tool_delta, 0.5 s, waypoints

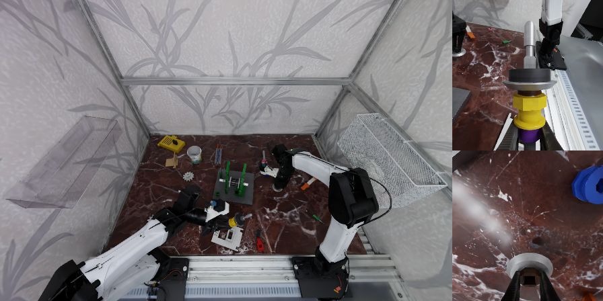R 265 746 389, 0 100 0, 60 0 80, 21. L 10 643 177, 92 37 -11, -4 -20 -98, 22. Camera 800, 0 77 64, 100 0 0

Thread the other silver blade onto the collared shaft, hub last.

R513466456505516489488 L500500500500500500489
